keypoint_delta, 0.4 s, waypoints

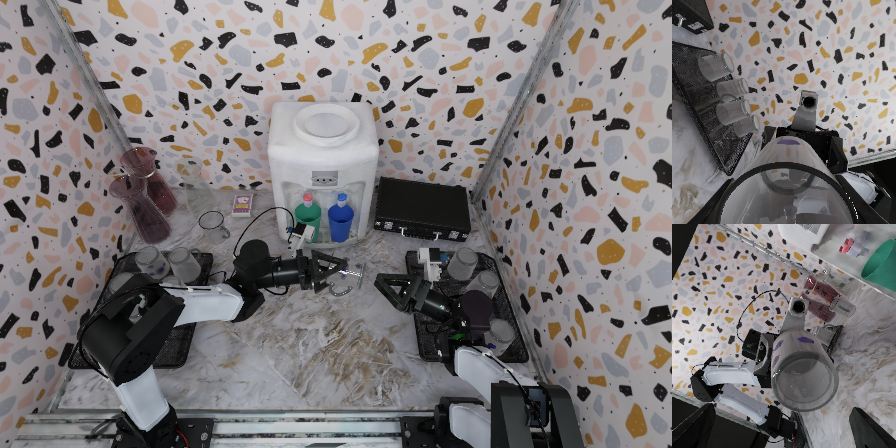R 125 635 382, -90 -9 43, 11 91 41, 98. L 33 651 420, 99 -4 14, 0 -97 -24, 72. Camera 872, 3 76 65, 100 -4 0

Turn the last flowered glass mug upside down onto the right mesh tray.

R493492502502492495506492514 L502480494494502504502463503
